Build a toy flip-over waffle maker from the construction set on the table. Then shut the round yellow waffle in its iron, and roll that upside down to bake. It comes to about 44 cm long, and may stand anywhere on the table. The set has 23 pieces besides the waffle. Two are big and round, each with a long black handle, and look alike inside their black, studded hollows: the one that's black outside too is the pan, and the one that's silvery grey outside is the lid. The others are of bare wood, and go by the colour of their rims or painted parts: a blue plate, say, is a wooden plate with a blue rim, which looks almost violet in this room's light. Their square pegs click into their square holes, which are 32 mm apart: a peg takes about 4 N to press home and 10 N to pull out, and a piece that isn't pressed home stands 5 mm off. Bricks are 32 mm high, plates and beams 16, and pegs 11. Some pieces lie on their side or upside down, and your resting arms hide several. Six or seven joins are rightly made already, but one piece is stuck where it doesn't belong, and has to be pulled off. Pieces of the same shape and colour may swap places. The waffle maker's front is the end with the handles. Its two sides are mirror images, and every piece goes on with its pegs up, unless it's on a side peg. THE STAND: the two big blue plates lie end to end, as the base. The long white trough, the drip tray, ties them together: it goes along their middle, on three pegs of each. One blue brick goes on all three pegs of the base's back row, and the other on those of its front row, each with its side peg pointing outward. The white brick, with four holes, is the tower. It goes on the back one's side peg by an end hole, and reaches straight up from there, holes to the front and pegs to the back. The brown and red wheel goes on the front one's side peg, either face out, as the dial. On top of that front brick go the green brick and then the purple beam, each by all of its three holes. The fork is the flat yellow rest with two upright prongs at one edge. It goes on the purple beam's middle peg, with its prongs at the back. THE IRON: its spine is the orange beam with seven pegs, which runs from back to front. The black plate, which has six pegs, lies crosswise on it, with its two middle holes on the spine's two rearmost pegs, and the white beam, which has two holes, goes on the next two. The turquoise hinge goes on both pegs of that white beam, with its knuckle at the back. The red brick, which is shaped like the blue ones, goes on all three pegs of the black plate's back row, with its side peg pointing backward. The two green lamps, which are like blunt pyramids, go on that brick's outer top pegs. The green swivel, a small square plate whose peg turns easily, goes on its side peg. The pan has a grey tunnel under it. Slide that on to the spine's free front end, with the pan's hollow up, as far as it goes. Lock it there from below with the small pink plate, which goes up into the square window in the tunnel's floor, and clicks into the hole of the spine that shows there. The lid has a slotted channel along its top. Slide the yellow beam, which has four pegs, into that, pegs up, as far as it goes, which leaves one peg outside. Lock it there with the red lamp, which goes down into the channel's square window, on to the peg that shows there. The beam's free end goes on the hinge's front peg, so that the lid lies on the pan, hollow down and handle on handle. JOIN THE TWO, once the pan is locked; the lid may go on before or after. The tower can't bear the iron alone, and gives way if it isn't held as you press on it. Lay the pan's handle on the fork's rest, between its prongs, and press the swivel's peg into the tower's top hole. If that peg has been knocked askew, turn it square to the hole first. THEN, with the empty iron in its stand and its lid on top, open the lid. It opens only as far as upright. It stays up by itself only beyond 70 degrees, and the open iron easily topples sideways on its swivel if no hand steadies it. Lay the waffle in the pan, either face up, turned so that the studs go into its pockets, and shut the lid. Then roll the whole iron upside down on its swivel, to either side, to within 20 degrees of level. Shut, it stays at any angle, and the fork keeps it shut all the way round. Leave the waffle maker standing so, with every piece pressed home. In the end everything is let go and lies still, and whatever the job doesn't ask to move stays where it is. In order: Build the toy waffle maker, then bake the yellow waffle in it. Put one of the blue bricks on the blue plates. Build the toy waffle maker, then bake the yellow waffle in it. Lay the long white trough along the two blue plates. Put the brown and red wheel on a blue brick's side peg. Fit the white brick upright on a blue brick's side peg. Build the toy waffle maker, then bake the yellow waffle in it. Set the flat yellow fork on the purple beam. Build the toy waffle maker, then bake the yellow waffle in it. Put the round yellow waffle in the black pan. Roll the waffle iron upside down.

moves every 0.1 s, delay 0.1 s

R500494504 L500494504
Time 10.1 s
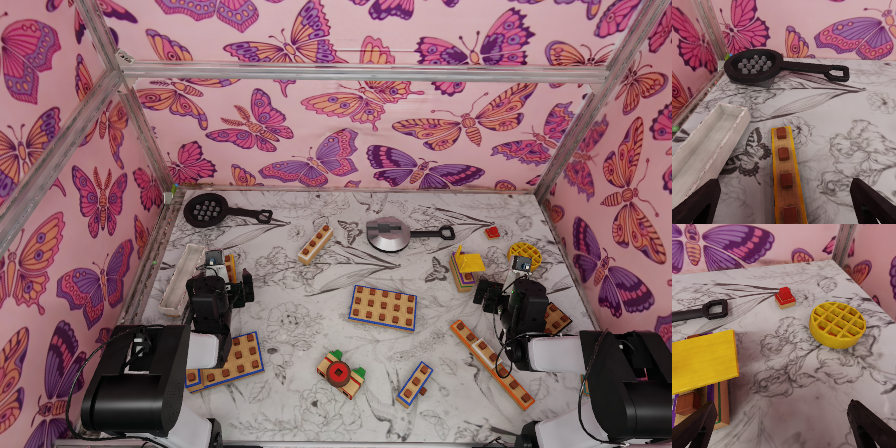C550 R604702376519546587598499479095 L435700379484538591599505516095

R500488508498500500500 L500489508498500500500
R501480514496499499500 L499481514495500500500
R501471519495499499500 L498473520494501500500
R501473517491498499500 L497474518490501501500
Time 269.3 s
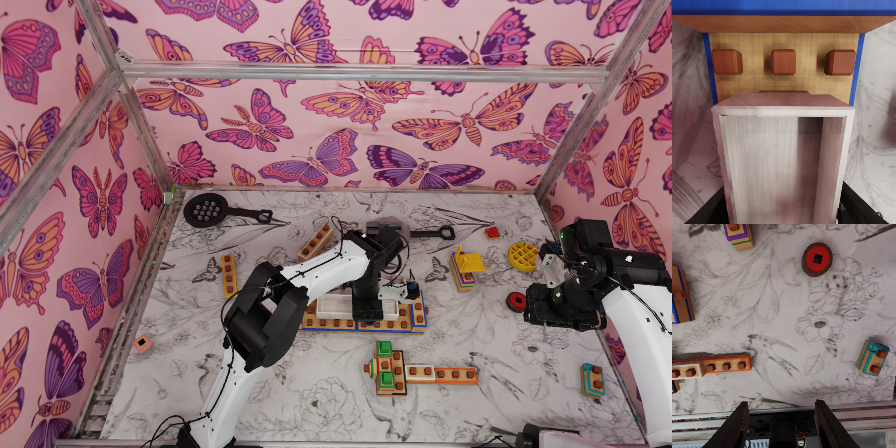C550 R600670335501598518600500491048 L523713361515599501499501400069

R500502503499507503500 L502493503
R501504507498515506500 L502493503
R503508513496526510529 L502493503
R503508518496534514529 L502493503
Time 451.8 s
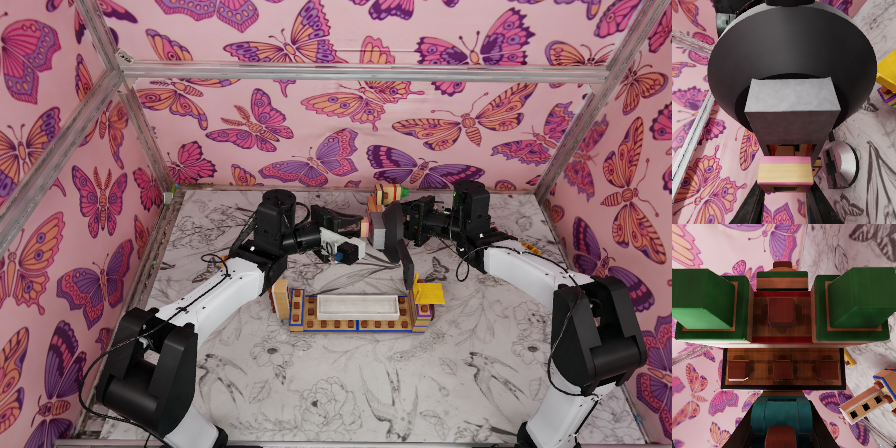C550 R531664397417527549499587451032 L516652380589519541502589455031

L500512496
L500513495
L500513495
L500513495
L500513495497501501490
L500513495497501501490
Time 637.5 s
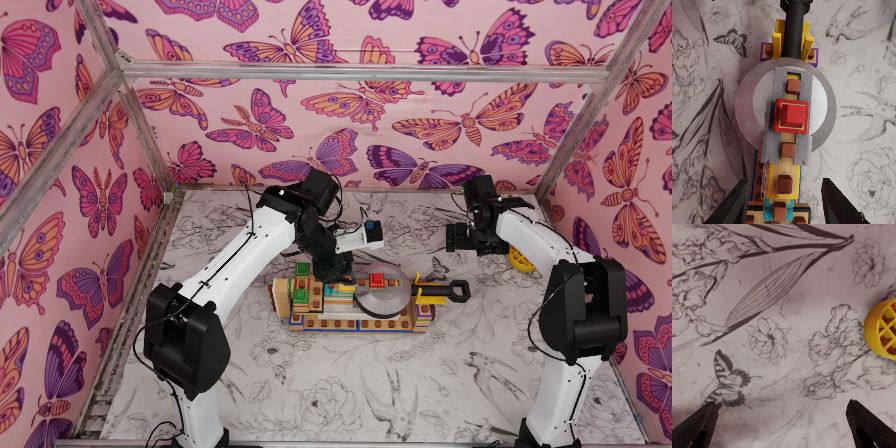C550 R591697397519592534597488481094 L512671361557582502507497400053

R565508514523548491500 L517490497504507491500
R566507509524548491500 L513491495502505493500
R566505506526547491500 L511492494501504494500
R560502504525543491500 L510492494501504494500
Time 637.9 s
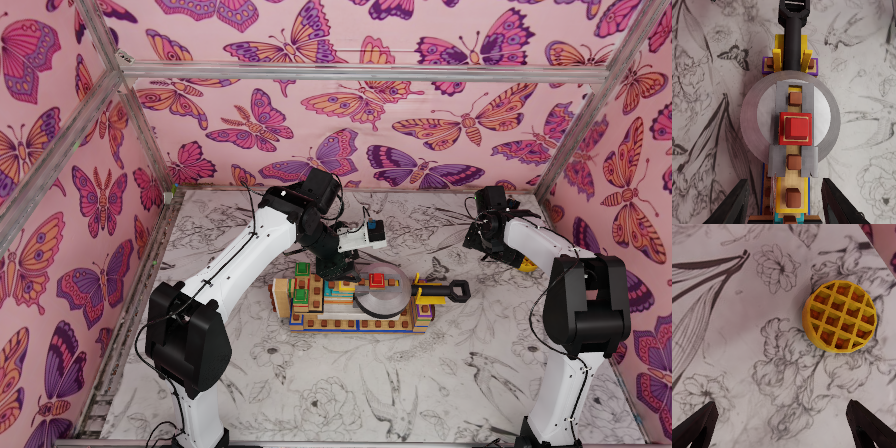C550 R608703398539585534579489439094 L514670363560580503503501400053

R554500503524538490500 L510493494501503495500
R542501507518527491500 L510493493501503495500
R534504510513517492500 L510492493500503495500
R523501509509510493500 L509492493500503495500
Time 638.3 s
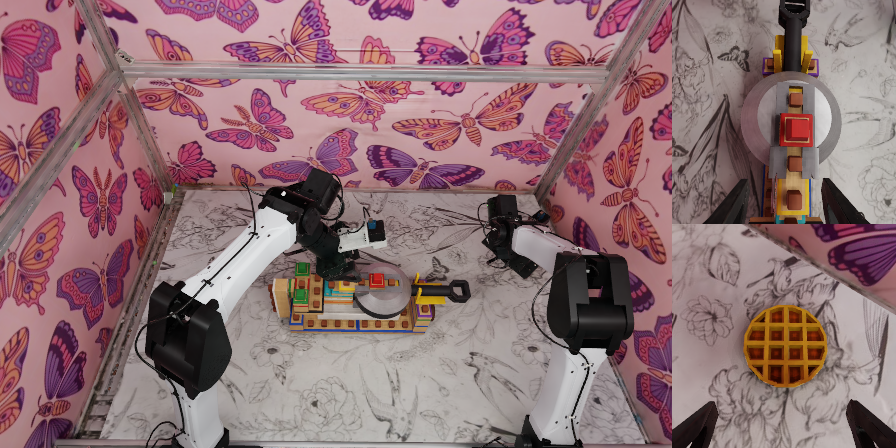C550 R622706397553578532555497417094 L514670363560580503503501400053

R516497507507507494500 L509491493500503495500
R511493505506506494500 L509491493500503495500
R510493504505505494500 L509491493500503495500
R509493502504505494500 L509491493500503495500
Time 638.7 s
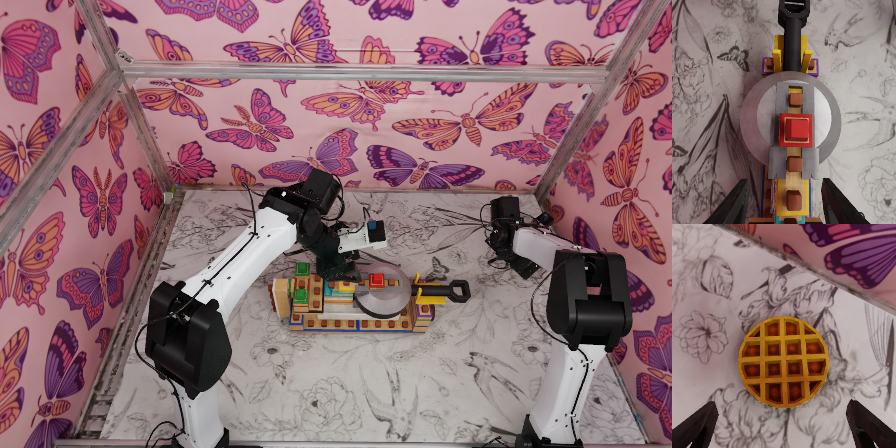C550 R624708399555577533552500415094 L514670363560580503503501400053

R509494502503505494500 L509491493500503495500
R509494501503504494500 L508492494501503495500
R510494501503504494500 L506492496501502496500
R510494501503504494500 L503494498
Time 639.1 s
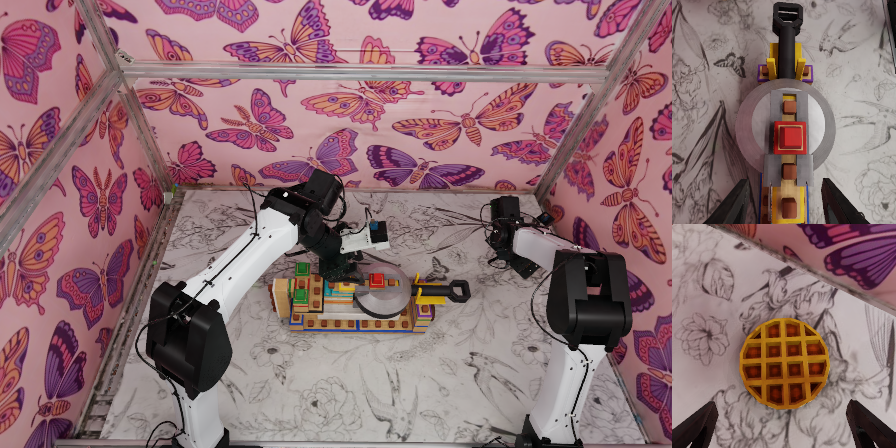C550 R624708399555576534552500415094 L516670361563578501501500400053

R509494501502504494500 L501494499
R509494501502504494500 L500495499
R509494501502504494500 L500495499
R509494501502504494500 L500495499
